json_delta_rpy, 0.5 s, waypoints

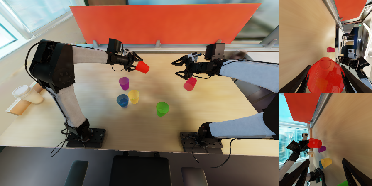R 364 -196 196, 52 71 -47, -8 -51 -86, 82. L 436 34 172, 29 -85 -44, -4 -47 88, 74. Camera -86 -1 567, 58 4 -82, 4 -100 -2

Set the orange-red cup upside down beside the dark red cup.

{"right": {"position": {"x": 5.1, "y": 62.6, "z": 49.5}, "rotation": {"roll": 23.2, "pitch": -3.5, "yaw": -2.6}}, "left": {"position": {"x": -29.1, "y": -21.1, "z": 66.6}, "rotation": {"roll": -22.1, "pitch": 1.6, "yaw": 2.4}, "grip": 0.73}}
